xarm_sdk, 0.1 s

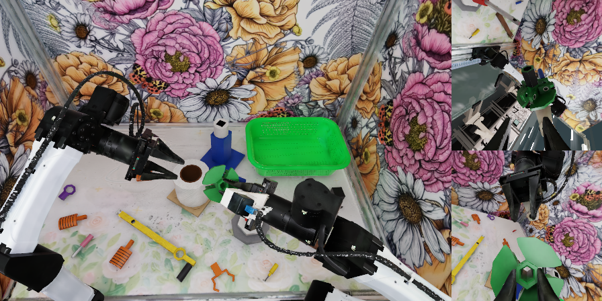R 167 -60 391, 56 82 -10, 68 -39 62, 22. L 214 51 398, -15 -90 -41, 45 -43 78, 34. Camera -145 -50 876, 65 -1 -76, -2 -100 0
right.set_servo_cartesian([167.3, -60.0, 390.9, 99.3, -51.3, 138.7])
right.set_gripper_position(200)
left.set_servo_cartesian([213.5, 51.3, 398.4, 117.8, 28.1, 4.2])
left.set_gripper_position(315)

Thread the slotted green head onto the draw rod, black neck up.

right.set_servo_cartesian([167.3, -59.9, 391.0, 99.2, -51.3, 138.7])
right.set_gripper_position(2)
left.set_servo_cartesian([228.2, 37.9, 402.9, 111.7, 38.4, 0.7])
left.set_gripper_position(312)
